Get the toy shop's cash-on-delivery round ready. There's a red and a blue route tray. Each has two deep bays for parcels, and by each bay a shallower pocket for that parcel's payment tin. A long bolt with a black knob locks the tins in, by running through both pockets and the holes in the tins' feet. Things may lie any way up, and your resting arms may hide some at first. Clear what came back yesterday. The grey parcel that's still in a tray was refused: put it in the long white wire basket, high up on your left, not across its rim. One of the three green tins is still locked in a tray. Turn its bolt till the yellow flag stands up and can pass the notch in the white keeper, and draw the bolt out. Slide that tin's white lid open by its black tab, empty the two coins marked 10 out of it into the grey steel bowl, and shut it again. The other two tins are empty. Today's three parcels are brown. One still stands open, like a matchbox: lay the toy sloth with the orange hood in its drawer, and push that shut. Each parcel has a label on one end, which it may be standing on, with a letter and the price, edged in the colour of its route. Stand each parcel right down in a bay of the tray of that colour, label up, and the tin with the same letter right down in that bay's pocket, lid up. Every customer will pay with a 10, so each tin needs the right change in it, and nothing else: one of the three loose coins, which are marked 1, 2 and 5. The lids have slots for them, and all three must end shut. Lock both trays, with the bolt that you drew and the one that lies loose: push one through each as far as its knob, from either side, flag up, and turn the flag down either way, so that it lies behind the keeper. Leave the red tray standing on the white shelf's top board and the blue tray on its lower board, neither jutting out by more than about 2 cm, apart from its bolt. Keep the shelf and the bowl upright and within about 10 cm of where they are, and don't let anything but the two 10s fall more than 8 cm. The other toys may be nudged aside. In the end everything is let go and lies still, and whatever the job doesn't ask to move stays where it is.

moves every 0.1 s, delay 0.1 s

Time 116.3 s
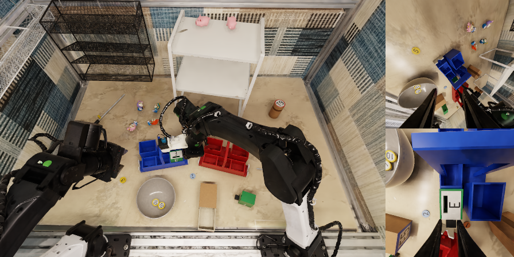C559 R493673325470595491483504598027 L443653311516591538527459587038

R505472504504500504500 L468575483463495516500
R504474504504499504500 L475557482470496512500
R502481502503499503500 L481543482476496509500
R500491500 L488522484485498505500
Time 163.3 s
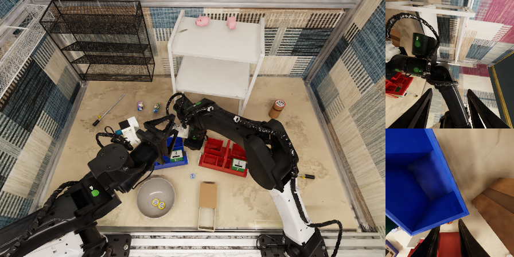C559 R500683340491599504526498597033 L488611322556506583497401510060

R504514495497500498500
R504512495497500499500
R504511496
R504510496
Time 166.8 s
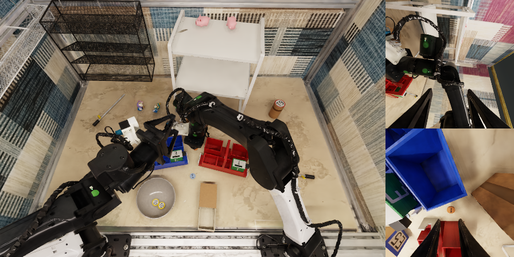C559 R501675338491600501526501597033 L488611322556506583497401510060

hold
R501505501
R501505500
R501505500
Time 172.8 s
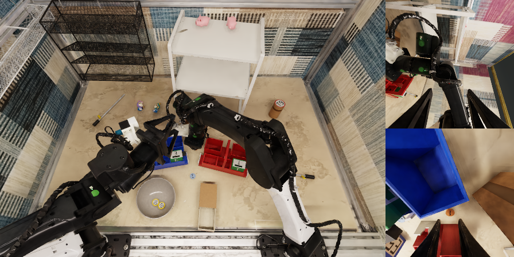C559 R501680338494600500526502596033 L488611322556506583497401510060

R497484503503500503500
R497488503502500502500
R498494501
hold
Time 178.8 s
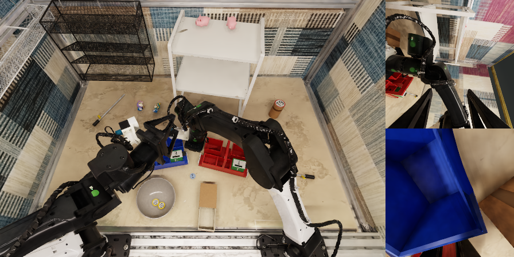C559 R501686338491600501526501597019 L488611322556506583497401510060

R502466500500500499500
R496462507503500502500
R495467508504500502500
R496472506504500502500
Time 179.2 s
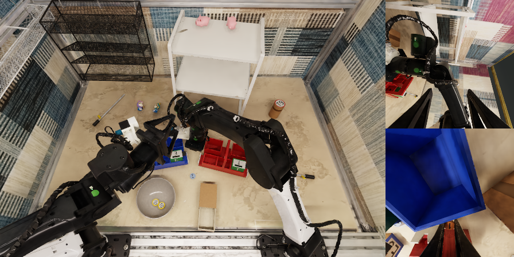C559 R502682337493600499526503596019 L488611322556506583497401510060

R497476505504500502500
R497478505504500502500
R497478505504500502500
R497478505504500502500
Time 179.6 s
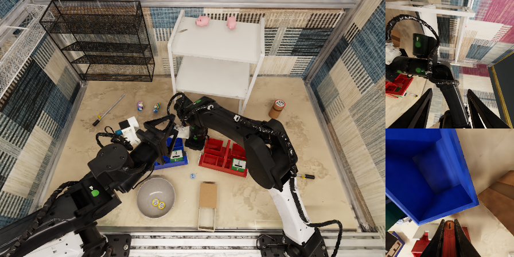C559 R502682337494600498526503596019 L488611322556506583497401510060

R497479505504500502500
R497481505504500502500
R498485504503500502500
R499491503
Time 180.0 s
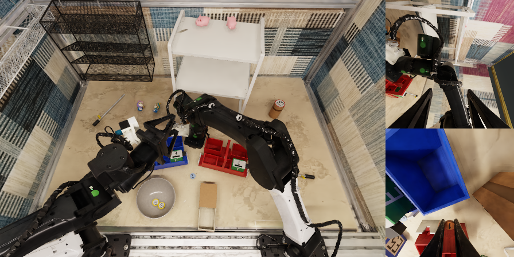C559 R501677338492600501526501597019 L488611322556506583497401510060

R500498501
hold
R500503500
R500503500
R500502500
R500502500
R500502500
R500502500
R500502500
R500502500
R499505501501500500500
R497508503
R497515503501500501500
R497523502
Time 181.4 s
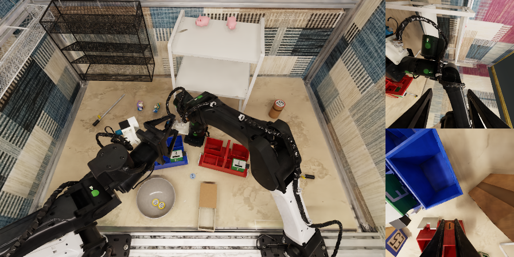C559 R501676339491600503526500596018 L488611322556506583497401510060

R499529500
R501533498
R502532497
R502530497498500498500
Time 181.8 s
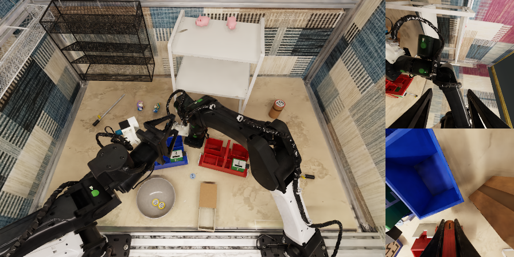C559 R500681339490599504526499596018 L488611322556506583497401510060

R502525496497500498500
R503523496497500497500
R503520495497500497500
R503519495497500497500
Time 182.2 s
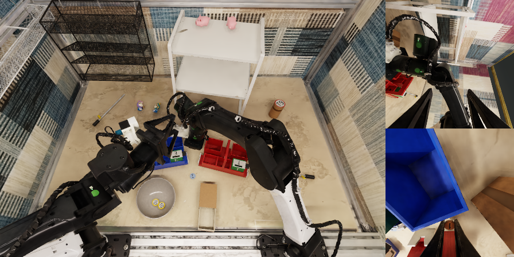C559 R500683339490599504526499596018 L488611322556506583497401510060

R503518495497500498500
R503518495497500498500
R503518495497500498500
R503516495497500498500
R502511496498500498514
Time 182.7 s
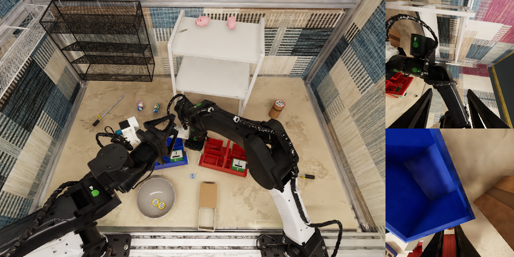C559 R501686339492600502526500596018 L488611322556506583497401510060

R501504499499500499511
R501503498499500500506
R501503497
R503503497
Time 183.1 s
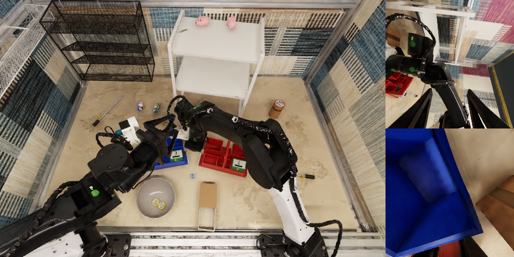C559 R501686339492600503526499596029 L488611322556506583497401510060

R504502496
R505503496
R506503496
R506504496
R506504496
R505504496
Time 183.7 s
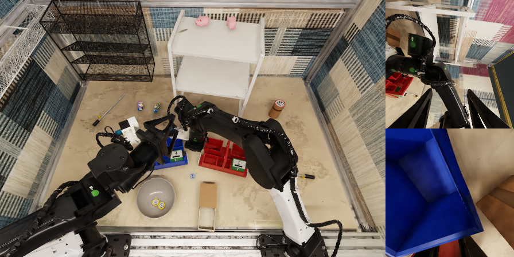C559 R501686339491600504526499596029 L488611322556506583497401510060

R505504496
R506504496
R506504496
R506504496
R505504495
R506504495498500499485
R506504496498500499485
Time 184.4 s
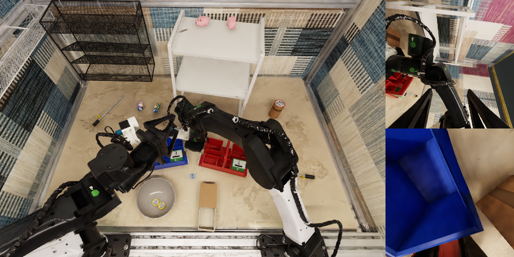C559 R501686339491600503526500597025 L488611322556506583497401510060

R506504498499500498492
R507504499
R507504499
R506504499
R508498496498500497506
R510493494497500496500
R509482495497500497500
R510471495498500497500
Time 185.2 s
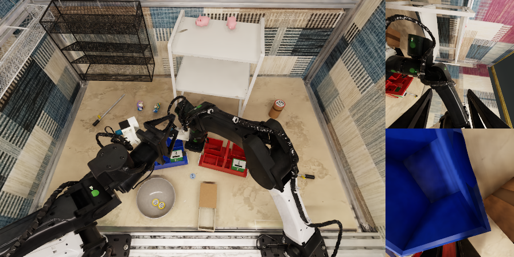C559 R501686337491600501526501597018 L488611322556506583497401510060

R505465500
R497460508504500502500
R495465511505500504500
R498473508505500503500
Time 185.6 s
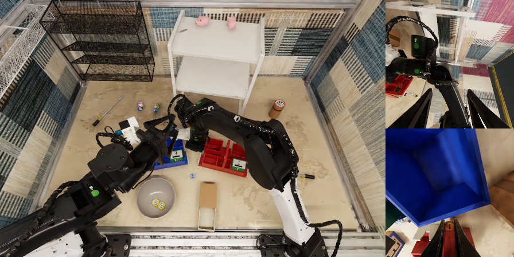C559 R502683336494600498526503596018 L488611322556506583497401510060

R499476506504500502500
R498476507505500503500
R498476508505500503500
R498476508505500503500
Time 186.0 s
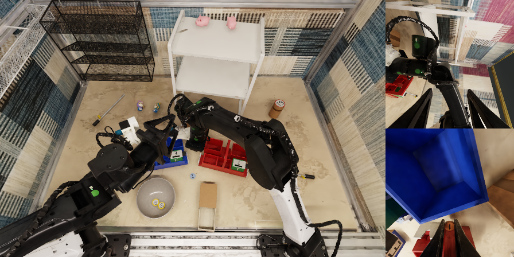C559 R503682336495600498526504596018 L488611322556506583497401510060

R497476507505500503500
R496479507504499503500
R497486505503499502500
R499496502
